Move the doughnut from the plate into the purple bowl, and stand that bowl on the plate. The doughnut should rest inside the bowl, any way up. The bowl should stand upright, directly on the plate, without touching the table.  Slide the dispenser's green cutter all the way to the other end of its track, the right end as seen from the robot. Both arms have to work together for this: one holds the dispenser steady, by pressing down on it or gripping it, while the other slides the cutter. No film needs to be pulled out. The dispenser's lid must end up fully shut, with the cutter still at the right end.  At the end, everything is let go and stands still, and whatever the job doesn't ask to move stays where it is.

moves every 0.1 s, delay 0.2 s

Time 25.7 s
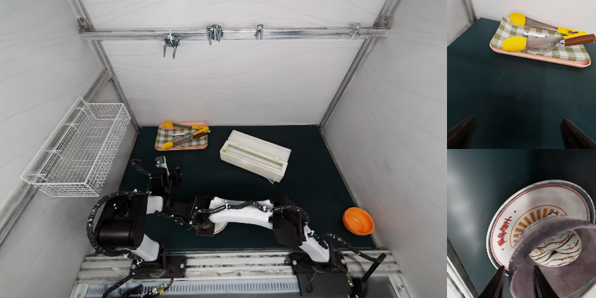C552 R479702314502598522507478597029 L429696375488547587598493518091

R501502498
R501502499
hold
hold
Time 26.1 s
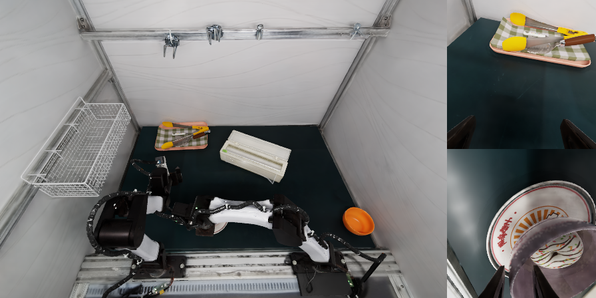C552 R479703314501598522507478597029 L429696375488547587598493518091

hold
hold
hold
R500495499
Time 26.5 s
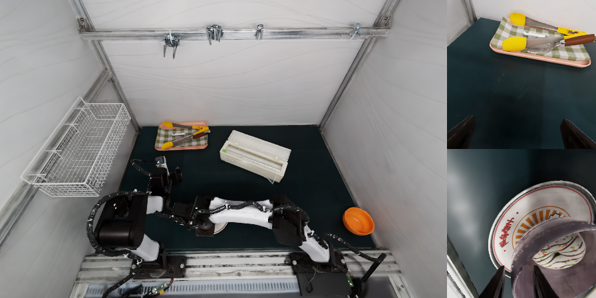C552 R479703313501598521507479598029 L429696375488547587598493518091

R500489498
R502476497
R502464497
R520463510499507509500 L506497502499502500500
R539466523497513516500 L511495504499504501500
R555470535496518523493 L526487510497508502492
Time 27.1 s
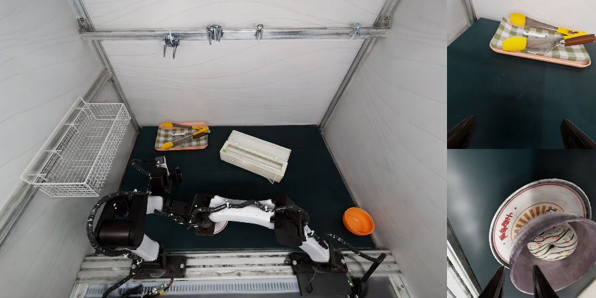C552 R480698313501598520507479598029 L429696375488547587598493518091

R549467550498522530493 L538478517496512503492
R541471552500522534492 L547471521495515504488
R536476548500520534500 L549471519494515505492
R536479546500518534494 L550479515491516506489
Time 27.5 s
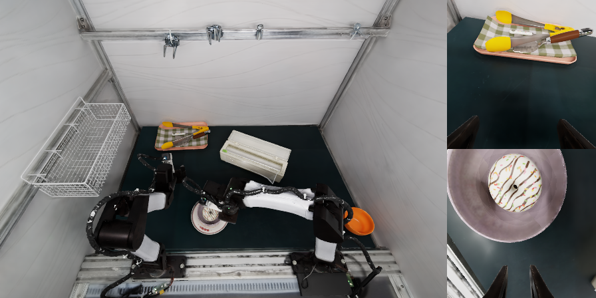C552 R502692324491598516529487595023 L438693379495550587599495509082

R536478547500517534500 L550486513490516506492
R537479547501516534494 L550493513489517506489
R538480547502515533500 L550501514488517507493
R539484546502514533495 L552510514486518508490
